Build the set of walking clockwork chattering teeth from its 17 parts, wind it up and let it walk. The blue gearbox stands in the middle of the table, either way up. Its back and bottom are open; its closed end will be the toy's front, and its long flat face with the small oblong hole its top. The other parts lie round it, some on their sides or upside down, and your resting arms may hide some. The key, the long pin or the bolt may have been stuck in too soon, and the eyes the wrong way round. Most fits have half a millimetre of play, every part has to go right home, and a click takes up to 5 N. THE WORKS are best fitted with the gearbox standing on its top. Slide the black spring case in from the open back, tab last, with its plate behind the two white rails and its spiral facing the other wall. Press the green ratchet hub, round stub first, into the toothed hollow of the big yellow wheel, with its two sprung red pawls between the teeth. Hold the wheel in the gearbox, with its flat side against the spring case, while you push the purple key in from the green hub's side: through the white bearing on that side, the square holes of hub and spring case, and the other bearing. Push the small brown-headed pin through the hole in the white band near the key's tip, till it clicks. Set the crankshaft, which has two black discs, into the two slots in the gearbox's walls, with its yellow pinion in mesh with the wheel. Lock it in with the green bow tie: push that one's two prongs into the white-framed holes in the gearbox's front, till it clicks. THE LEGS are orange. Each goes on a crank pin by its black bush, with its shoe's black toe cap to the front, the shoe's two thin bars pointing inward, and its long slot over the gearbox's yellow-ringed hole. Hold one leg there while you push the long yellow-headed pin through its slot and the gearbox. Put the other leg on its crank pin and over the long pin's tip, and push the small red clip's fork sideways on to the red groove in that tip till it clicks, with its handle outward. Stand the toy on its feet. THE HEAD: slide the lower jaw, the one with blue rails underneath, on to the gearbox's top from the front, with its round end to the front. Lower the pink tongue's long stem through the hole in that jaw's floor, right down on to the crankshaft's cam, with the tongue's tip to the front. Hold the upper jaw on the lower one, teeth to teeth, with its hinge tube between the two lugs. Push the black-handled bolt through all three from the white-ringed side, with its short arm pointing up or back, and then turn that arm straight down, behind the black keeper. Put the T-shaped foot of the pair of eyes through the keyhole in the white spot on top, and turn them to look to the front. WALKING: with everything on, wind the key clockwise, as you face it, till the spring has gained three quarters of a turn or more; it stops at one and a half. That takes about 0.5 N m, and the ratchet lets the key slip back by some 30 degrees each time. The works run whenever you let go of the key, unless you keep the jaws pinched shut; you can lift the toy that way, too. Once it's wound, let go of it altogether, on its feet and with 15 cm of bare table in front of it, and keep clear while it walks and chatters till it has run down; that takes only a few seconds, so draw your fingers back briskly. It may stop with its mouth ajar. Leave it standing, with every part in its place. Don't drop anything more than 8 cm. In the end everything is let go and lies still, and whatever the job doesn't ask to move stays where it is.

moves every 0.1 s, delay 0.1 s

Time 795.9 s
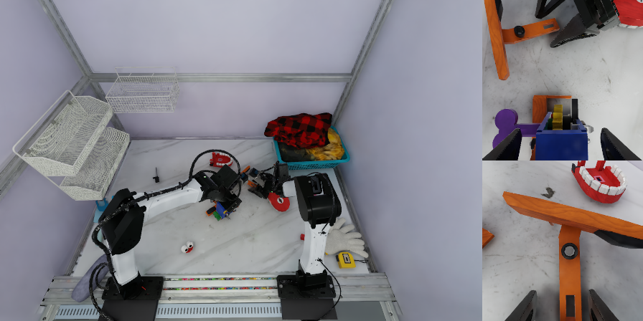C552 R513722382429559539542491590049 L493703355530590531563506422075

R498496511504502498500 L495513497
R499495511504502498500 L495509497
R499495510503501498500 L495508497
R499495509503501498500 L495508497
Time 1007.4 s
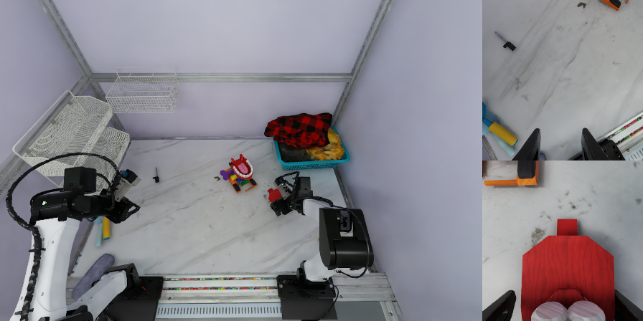C552 R545721360469583547585502553091 L412665328525586544586500450039

R501502507
R502501507
R502501506
R502501505
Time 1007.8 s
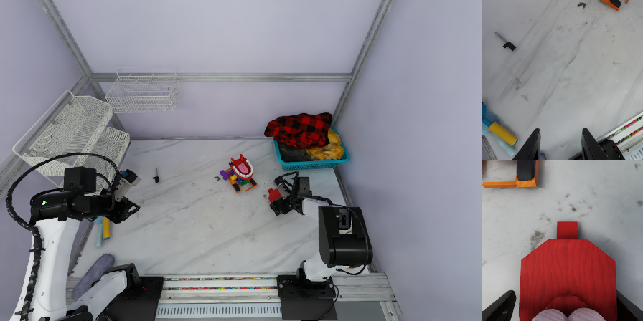C552 R544721361469583547585502553091 L412665328525586544586500450039

R502502505
R502501504
R502501503
R502500502
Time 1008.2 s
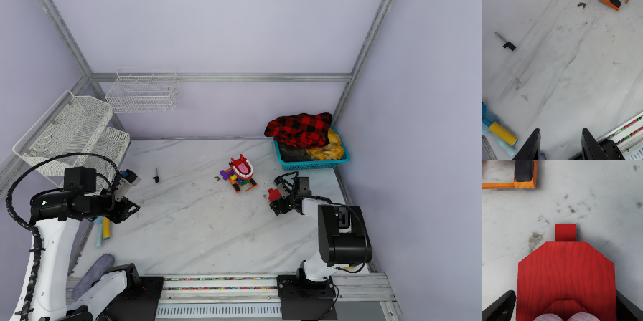C552 R544721362469582548585501552091 L412665328525586544586500450039

R502500501
hold
hold
hold
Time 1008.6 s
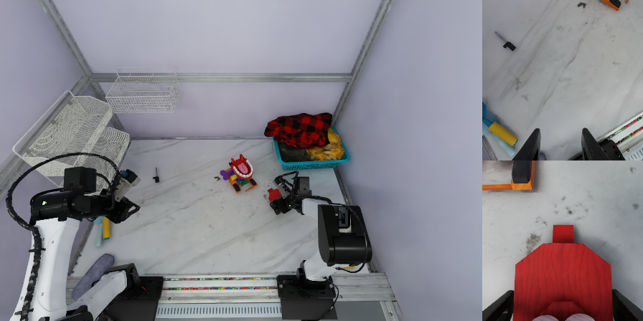C552 R545721362470582549585500552091 L412665328525586544586500450039

R500500500499500500460
R500500500499500500460
R500500500499500500460
R500500500499500500460
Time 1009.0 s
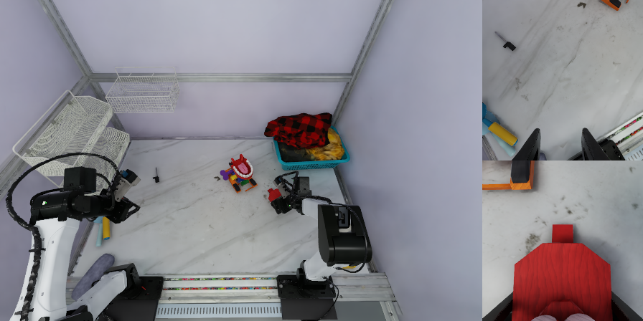C552 R545721362470582549585500552080 L412665328525586544586500450039

R500500500499500500460
hold
hold
hold
hold
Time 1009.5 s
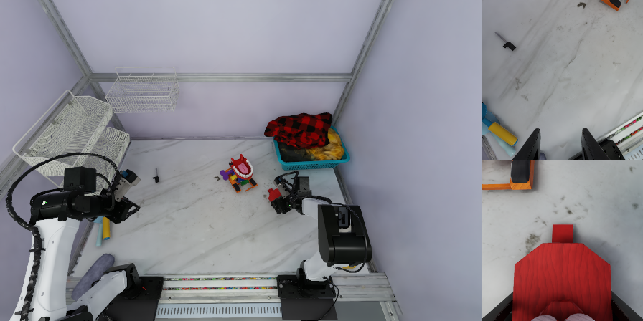C552 R545721362470582549585500552080 L412665328525586544586500450039

hold
hold
hold
R500490499 L511503508504501498500
R500480499 L521506515508501495500
